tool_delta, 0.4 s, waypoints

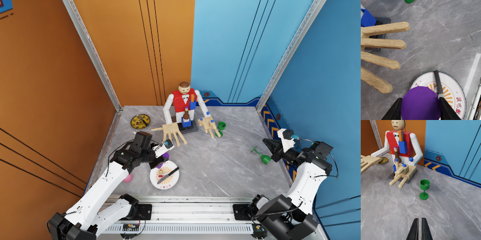R 400 603 375, -53 26 81, 83 -2 55, 5. L -85 684 341, 55 75 37, 43 13 -89, 46. Camera 885, -1 77 64, 100 1 0

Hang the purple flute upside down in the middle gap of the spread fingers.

R504495500502502502501 L544514535489538490454
